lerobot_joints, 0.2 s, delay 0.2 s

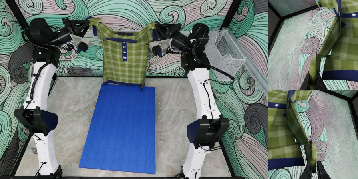R joints 3 111 127 -2 -45 -95, 508 -156 555, 65 74 18, -31 4 95, 11. L joints -3 124 147 -4 53 89, 529 145 556, 53 -82 20, 31 -3 -95, 11. Camera -117 -55 885, 64 0 -77, 0 -100 1
{"right_j1.pos": 3.4, "right_j2.pos": 110.5, "right_j3.pos": 126.9, "right_j4.pos": -2.2, "right_j5.pos": -44.8, "right_j6.pos": -94.6, "right_grip.pos": 12, "left_j1.pos": -2.8, "left_j2.pos": 124.1, "left_j3.pos": 146.8, "left_j4.pos": -4.0, "left_j5.pos": 53.0, "left_j6.pos": 89.1, "left_grip.pos": 12}

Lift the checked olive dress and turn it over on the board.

{"right_j1.pos": 7.9, "right_j2.pos": 112.4, "right_j3.pos": 130.9, "right_j4.pos": -7.6, "right_j5.pos": -40.0, "right_j6.pos": -95.2, "right_grip.pos": 0, "left_j1.pos": 1.0, "left_j2.pos": 124.2, "left_j3.pos": 147.0, "left_j4.pos": -5.7, "left_j5.pos": 57.2, "left_j6.pos": 86.1, "left_grip.pos": 0}
